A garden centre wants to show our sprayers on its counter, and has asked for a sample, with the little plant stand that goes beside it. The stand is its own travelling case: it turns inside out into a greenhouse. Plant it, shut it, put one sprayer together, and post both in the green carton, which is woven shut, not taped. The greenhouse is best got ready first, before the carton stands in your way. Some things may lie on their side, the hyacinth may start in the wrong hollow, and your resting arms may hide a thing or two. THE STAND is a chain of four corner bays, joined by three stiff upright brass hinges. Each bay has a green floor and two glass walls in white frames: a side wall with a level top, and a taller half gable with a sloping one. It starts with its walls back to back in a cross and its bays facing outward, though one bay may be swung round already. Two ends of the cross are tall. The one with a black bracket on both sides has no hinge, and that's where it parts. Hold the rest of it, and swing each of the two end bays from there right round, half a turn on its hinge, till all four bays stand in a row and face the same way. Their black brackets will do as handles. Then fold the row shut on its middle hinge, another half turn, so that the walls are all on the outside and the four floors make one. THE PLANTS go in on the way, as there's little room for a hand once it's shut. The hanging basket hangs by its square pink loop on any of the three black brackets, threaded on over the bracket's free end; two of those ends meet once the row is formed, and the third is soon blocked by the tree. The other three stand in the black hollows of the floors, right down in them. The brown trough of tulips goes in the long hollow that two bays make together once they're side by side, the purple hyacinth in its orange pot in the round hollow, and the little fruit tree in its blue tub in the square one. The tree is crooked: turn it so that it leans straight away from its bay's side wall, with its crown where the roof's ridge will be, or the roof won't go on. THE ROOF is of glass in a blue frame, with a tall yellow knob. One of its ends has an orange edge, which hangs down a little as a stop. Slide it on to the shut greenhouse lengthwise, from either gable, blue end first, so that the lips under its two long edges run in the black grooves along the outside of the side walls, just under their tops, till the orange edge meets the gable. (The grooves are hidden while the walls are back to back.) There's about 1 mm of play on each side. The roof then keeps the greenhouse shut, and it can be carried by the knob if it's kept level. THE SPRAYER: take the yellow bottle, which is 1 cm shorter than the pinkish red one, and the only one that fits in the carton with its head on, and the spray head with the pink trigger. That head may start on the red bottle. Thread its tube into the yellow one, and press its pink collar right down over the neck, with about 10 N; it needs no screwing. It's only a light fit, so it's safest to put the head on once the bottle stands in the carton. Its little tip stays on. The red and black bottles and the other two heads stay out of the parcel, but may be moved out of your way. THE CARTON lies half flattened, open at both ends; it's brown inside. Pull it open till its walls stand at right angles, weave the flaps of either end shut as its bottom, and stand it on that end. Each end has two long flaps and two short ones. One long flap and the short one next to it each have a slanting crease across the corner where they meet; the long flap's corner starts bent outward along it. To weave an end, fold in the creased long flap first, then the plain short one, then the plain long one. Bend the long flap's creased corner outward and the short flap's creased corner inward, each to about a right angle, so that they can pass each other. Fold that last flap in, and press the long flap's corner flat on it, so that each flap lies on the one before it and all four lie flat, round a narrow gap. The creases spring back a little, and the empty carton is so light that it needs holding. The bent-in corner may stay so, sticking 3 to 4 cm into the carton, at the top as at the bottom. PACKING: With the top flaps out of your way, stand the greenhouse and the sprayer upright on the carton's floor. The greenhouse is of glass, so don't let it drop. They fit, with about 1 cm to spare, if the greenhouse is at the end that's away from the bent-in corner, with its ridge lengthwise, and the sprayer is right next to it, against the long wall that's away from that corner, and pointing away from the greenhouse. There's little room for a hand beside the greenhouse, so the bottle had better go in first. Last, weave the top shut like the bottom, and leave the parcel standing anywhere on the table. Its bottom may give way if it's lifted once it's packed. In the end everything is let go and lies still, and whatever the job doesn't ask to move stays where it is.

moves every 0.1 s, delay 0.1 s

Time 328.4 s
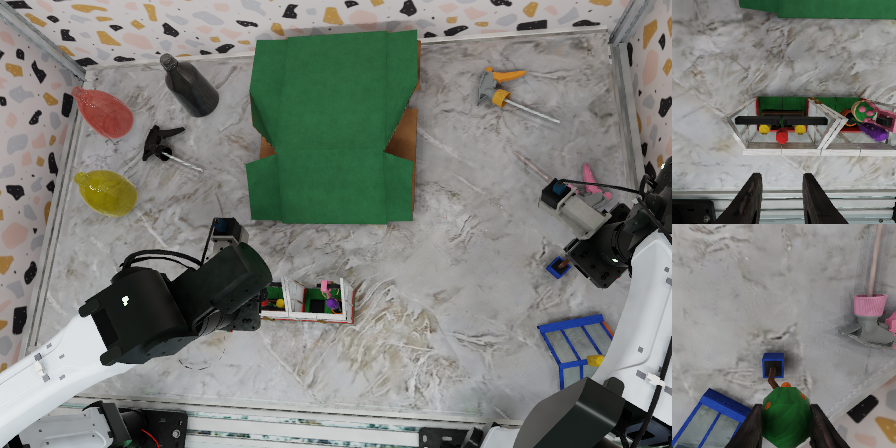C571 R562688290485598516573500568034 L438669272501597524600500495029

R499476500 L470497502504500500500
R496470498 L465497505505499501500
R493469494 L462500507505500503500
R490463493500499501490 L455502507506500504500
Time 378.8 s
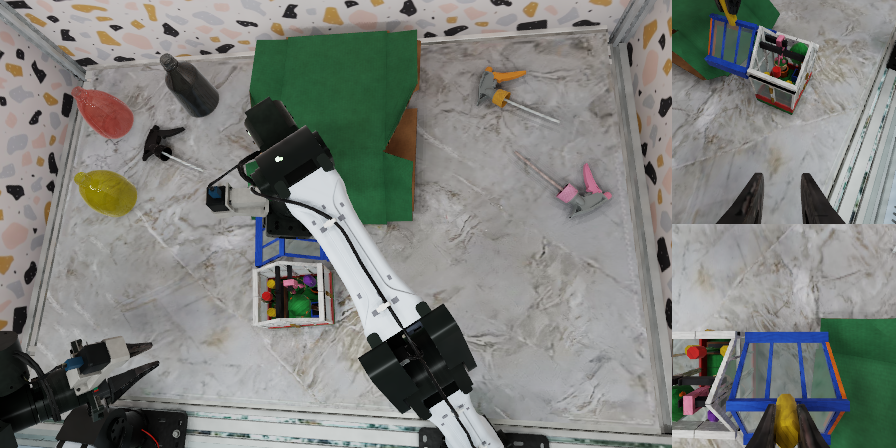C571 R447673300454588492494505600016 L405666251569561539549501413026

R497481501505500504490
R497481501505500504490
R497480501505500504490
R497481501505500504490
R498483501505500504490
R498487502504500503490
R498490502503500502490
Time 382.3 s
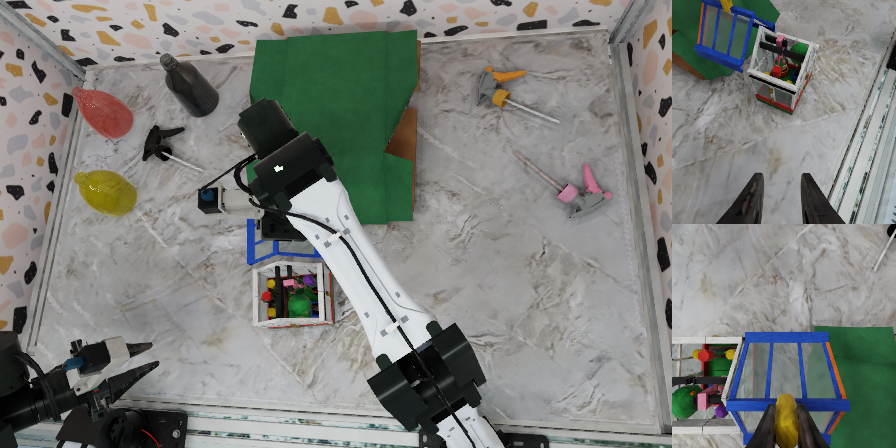C571 R447667300450587498493499600016 L405666251569561539549501413026

R500504498
R501504498
R501504498
R501504499
R501504498
R501504498
R501504498
R501505499
R501505498
R500504499
R500503499
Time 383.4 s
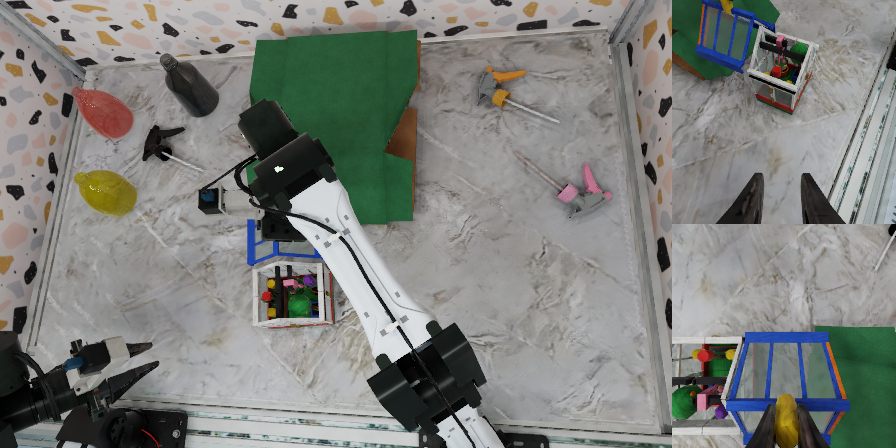C571 R447668299451587497493499600016 L405666251569560539549501413026

hold
R500502499
R500502499
R500502499
R500502499
R500502499
R500502499
R500502499
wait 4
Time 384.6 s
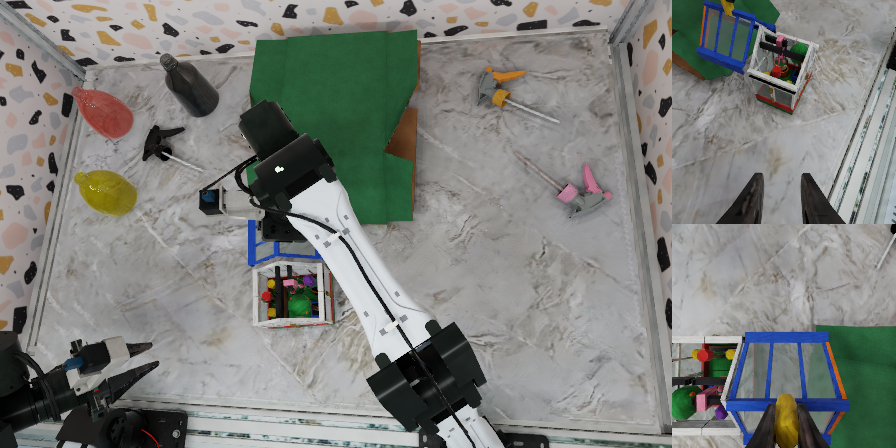C571 R447668299451587497493500600016 L405666251569560539549501413026

hold
R500500499
hold
R500499498
R500498497
R500498497
R500498497
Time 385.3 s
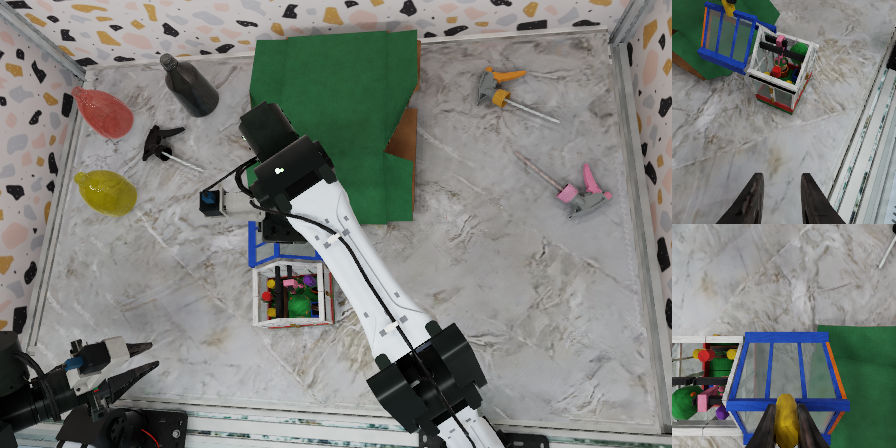C571 R447668298451587497493500600016 L405666251569560539549501413026

R500499498
hold
R500500499
R500500499
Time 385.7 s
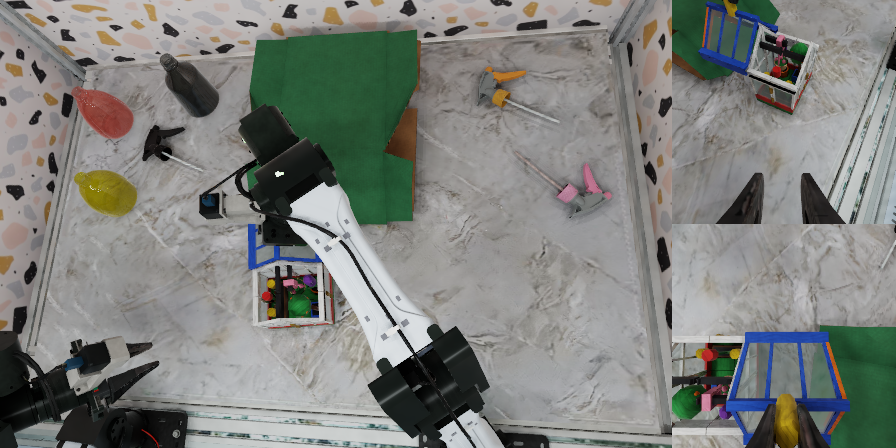C571 R447668298451587497493500600016 L405666251569560539549501413026

R500500499
R500500498
hold
R500500499
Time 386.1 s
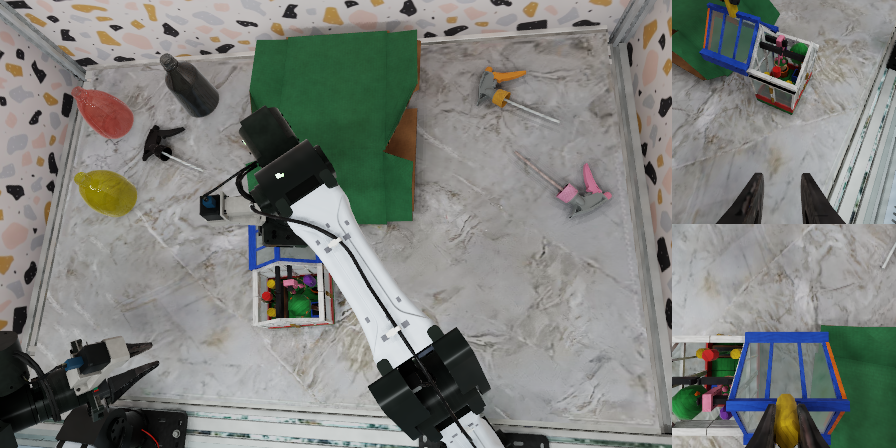C571 R447669297451587496492500600016 L405666251569560539549501413026

R500500499
hold
R500500498
hold
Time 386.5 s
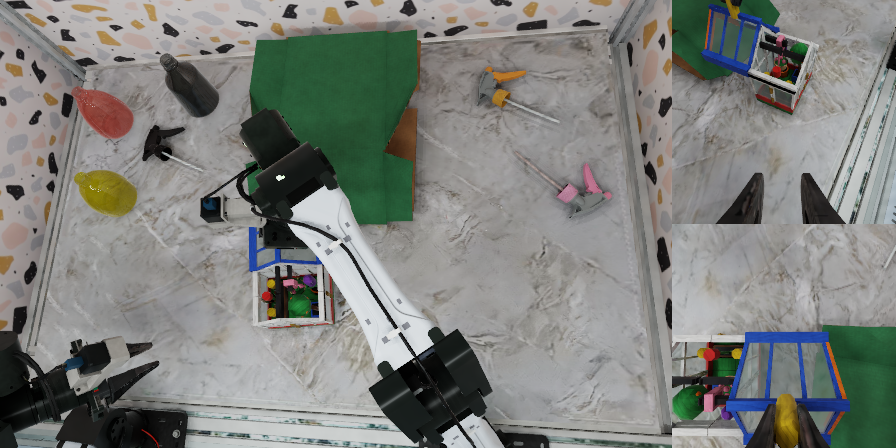C571 R447669297451587497492500600016 L405666251569560539549501413026

R500500498
hold
R500500499
R500500499
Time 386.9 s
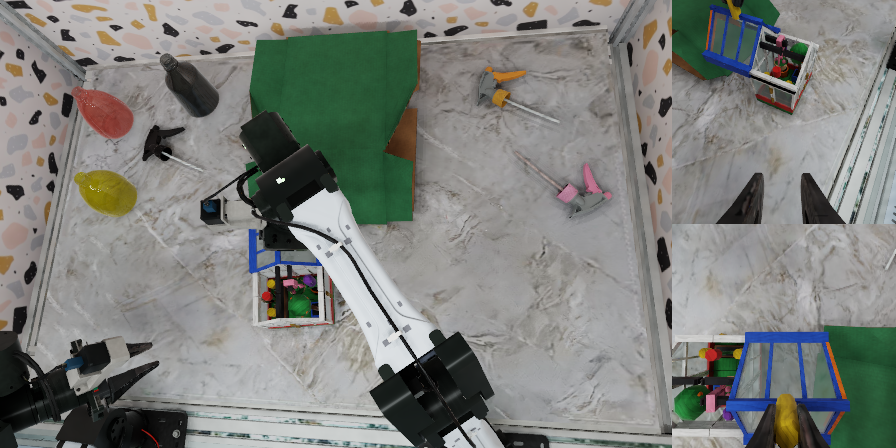C571 R447669296451587497492499600016 L405666251569560539549501413026

R500500498
R500500497
R500500496
R501500496
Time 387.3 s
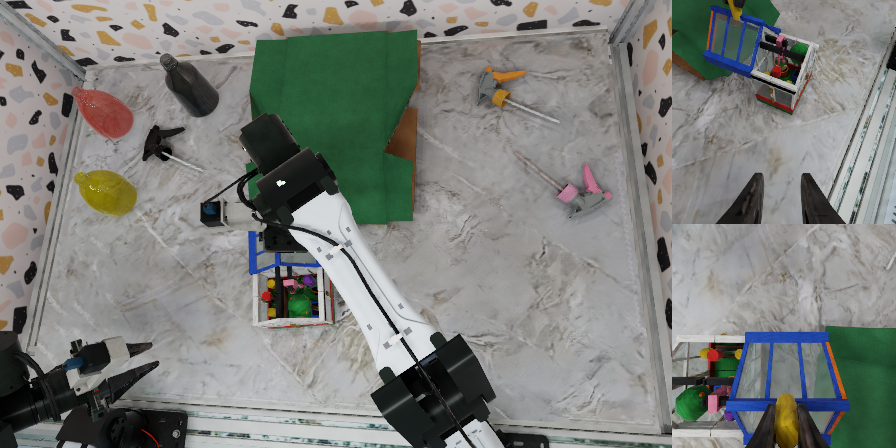C571 R447669295450587497492499600016 L405666251569560539549501413026

R501500497
R501500498
R500500498
R500500497
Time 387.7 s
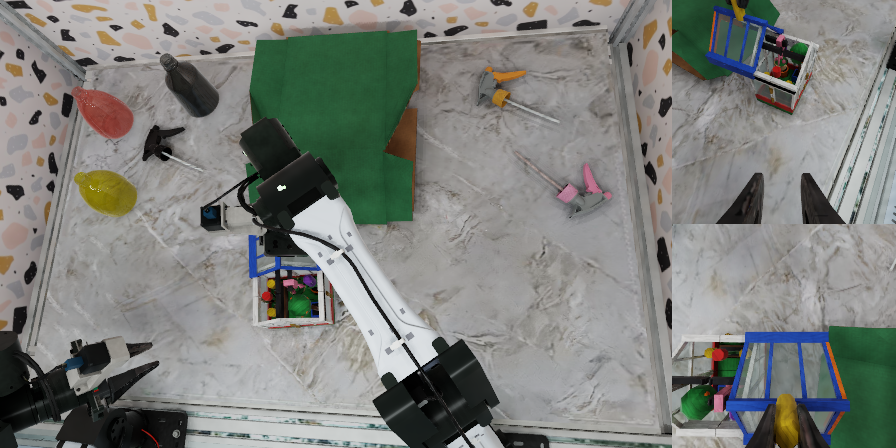C571 R447669294450587496491499600016 L405666251569560539549501413026

R500500497
R501500497
hold
hold
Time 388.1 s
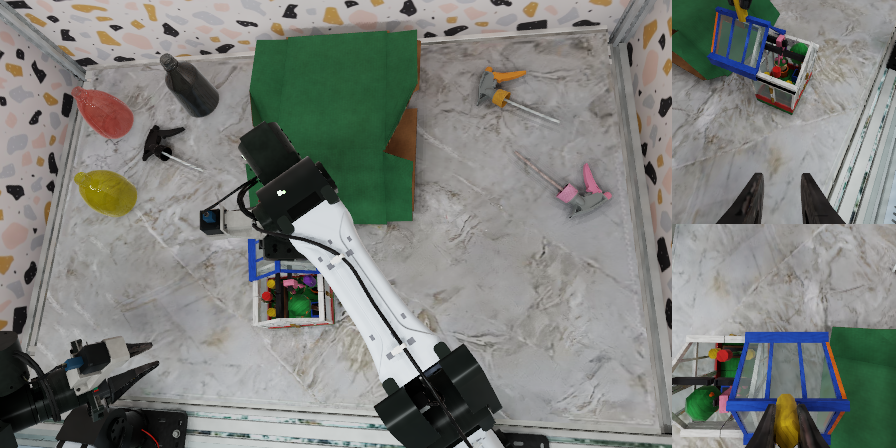C571 R447669293450587496491499600016 L405666251569560539549501413026

hold
hold
R500500498
R501500494
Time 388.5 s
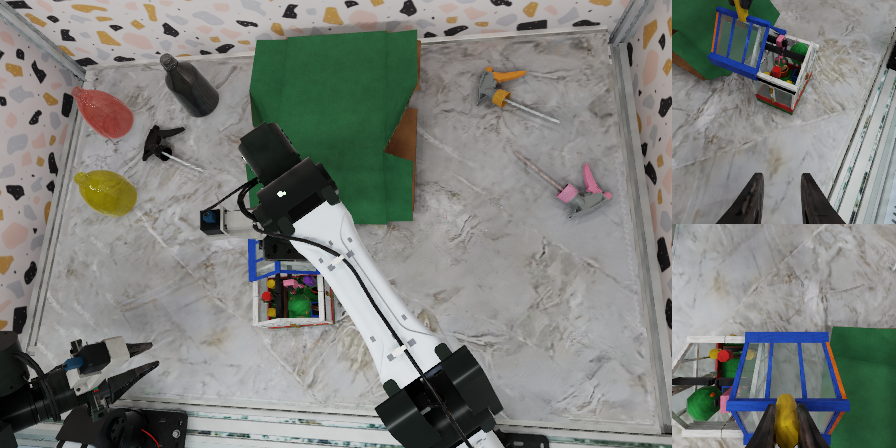C571 R447669293450587497492500600016 L405666251569560539549501413026

R501500491
R501499490
R501499492
R501500492
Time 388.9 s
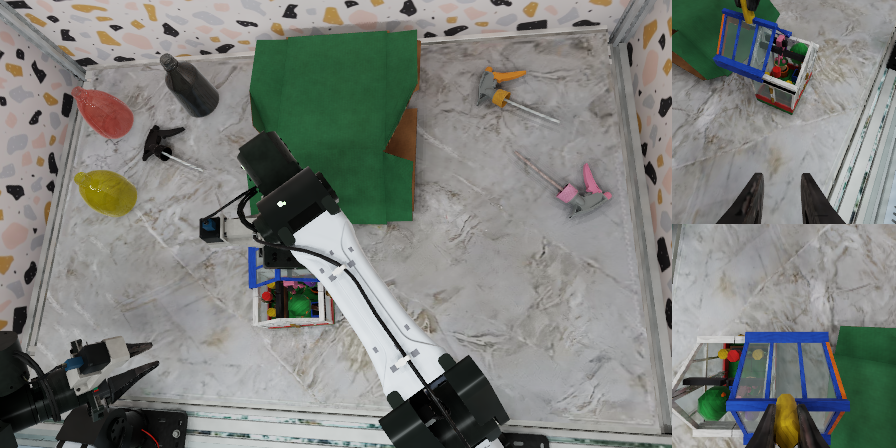C571 R447669289450587496492500600016 L405666251569560539549501413026

R501500493
R501500492
R501500492
R501500492
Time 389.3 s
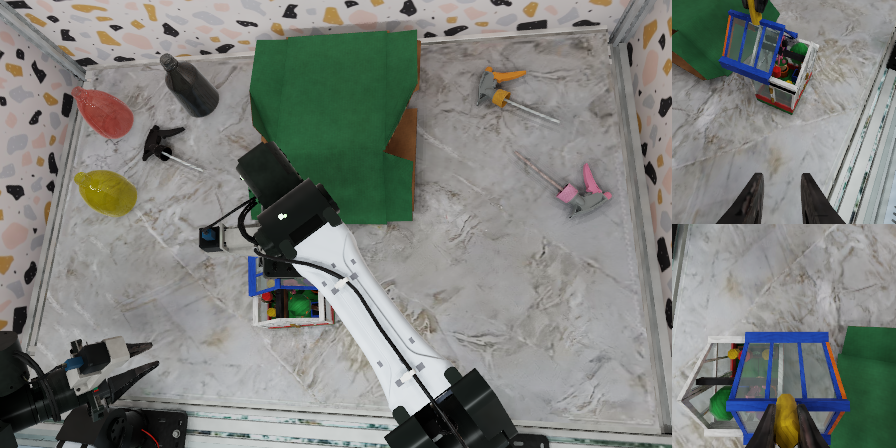C571 R447669286450587496492500600016 L405666251569560539549501413026

R501500492
R501500493
R501500493
R501500493
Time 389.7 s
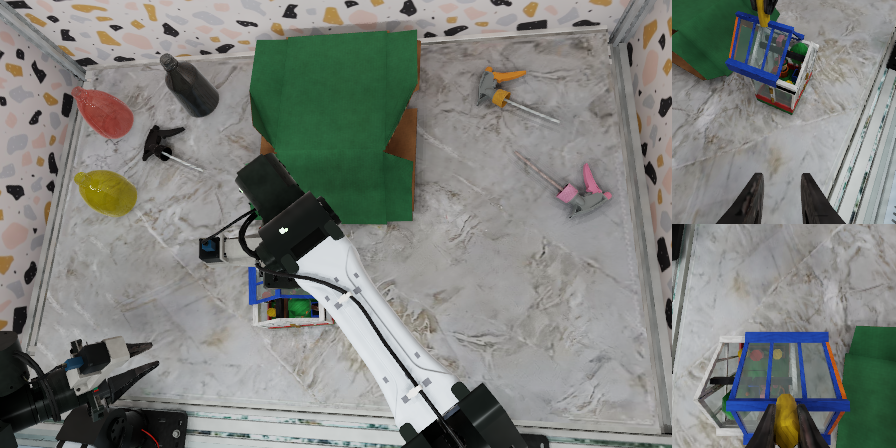C571 R448669282450587496492500600016 L405666251569560539549501413026

R500500492
R500500492
R500500492
R501500493
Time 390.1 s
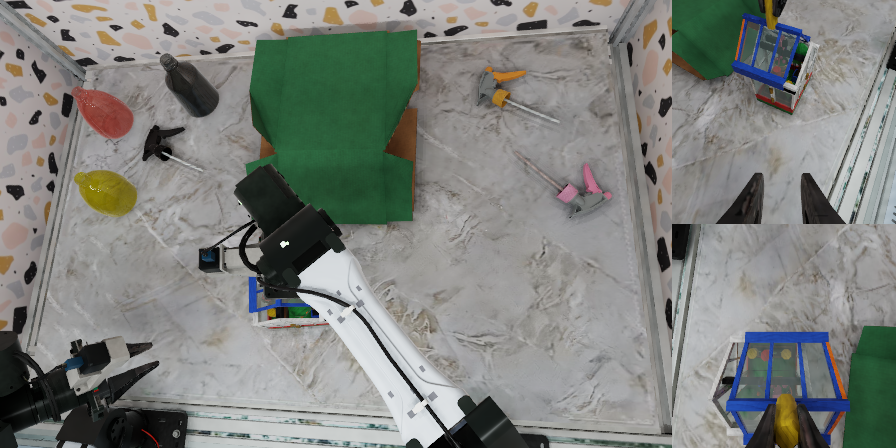C571 R448669279451587496492500600016 L405666251569560539549501413026

R501500494
R500500495
R500499496
R500499496
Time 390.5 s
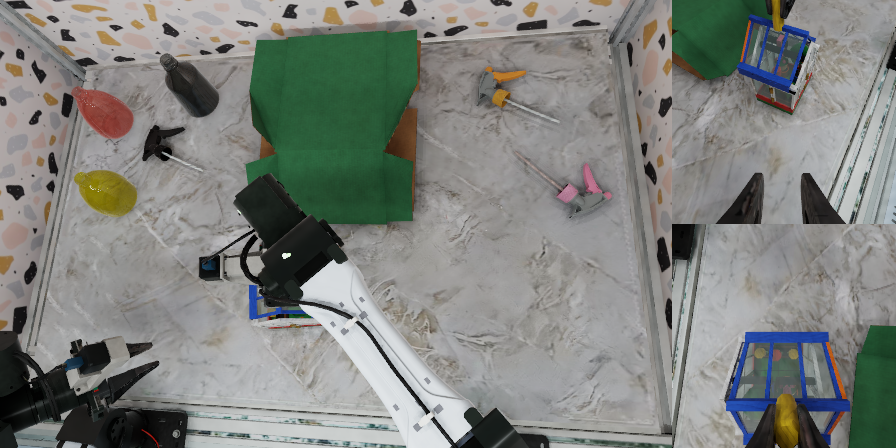C571 R448669277451587496492500600016 L405666251569560539549501413026

R500500496
R500500496
R500500495
R500500496
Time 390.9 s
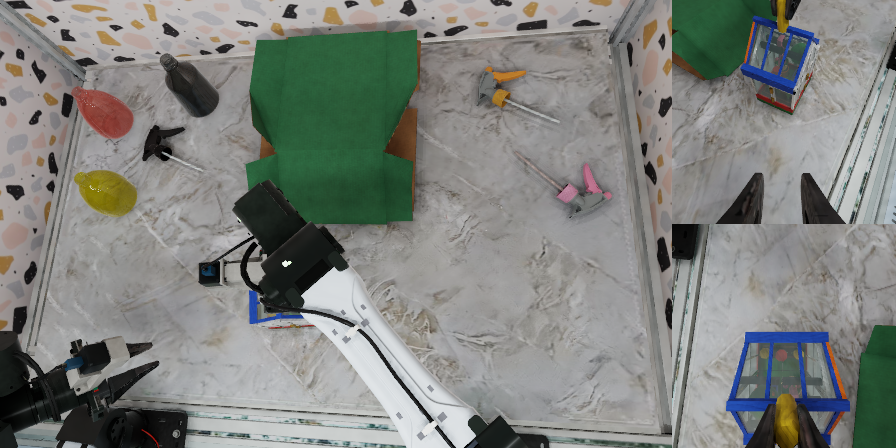C571 R449669275451587497492500600016 L405666251569560539549501413026

R500499496
R500499496
R499500497
R499499497
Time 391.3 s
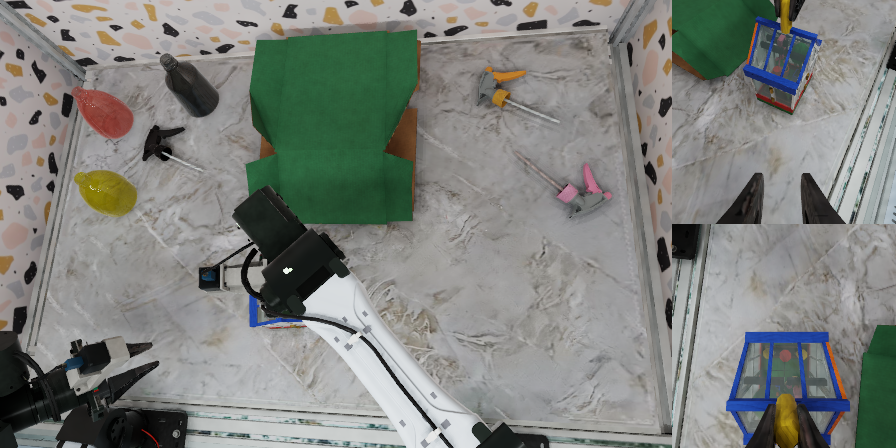C571 R449669274451587497493499600016 L405666251569560539549501413026

R500499498
R500499498
R500499498
R500499498
R500499498
R500499498
R498489499499500502490
R495480500501499504490
R493470501502499505490
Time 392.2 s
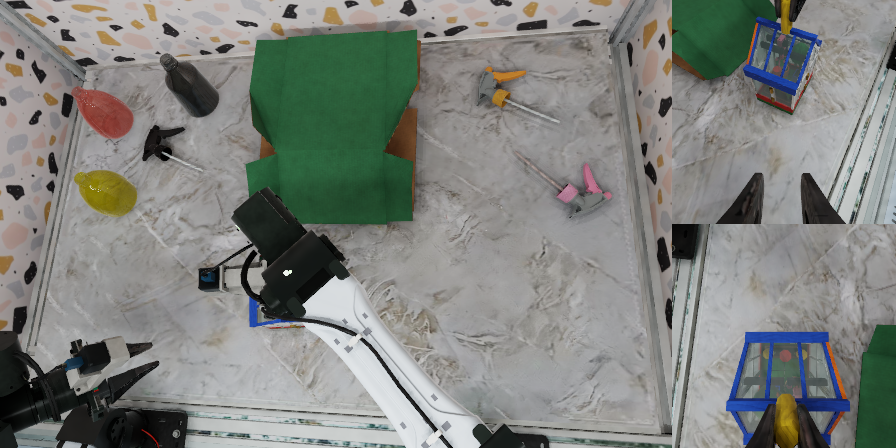C571 R449668274451587497493499600016 L405666251569560539549501413026

R491462503503498507490
R491455507505499510490
R491453511507501513490
R506463511507505512490
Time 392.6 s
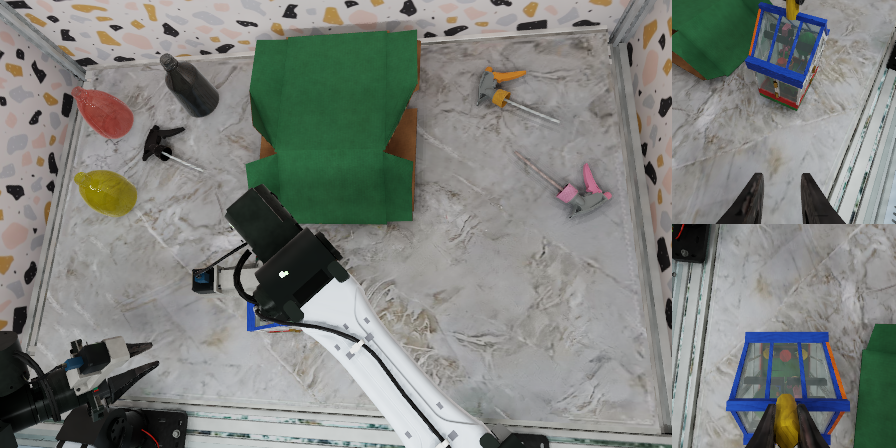C571 R449662273451587497493499600016 L405666251569560539549501413026

R522470508505509511490
R521473508505508510490
R525478508505510509490
R525482509505510508490
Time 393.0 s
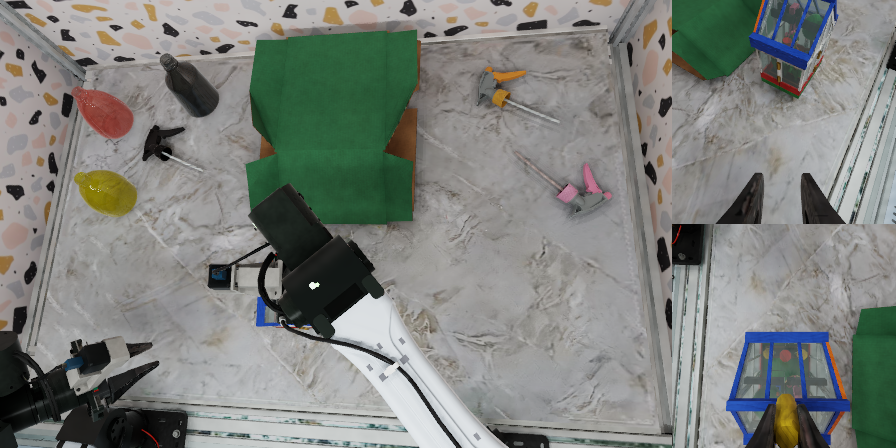C571 R458658272449586503502498600016 L405666251569560539549501413026

R525486509505510508490
R530485512505512508490
R532484512506513508490
R528484512506511507490
